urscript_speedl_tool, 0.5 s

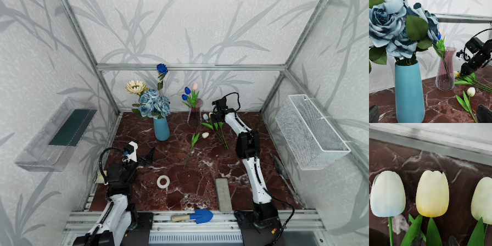R 227 846 746, -11 83 55, 97 -2 23, 22. L -191 641 392, 45 -10 89, 89 0 -45, 95. Camera 882, 0 77 64, 100 0 0

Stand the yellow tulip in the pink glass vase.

speedl(in_tool([-0.002, 0.001, 0.000, 0.00, 0.00, 0.00]), a=5) # right
rq_move(234) # right
speedl(in_tool([0.000, 0.000, 0.000, 0.00, 0.00, 0.00]), a=5) # left
rq_move(1) # left
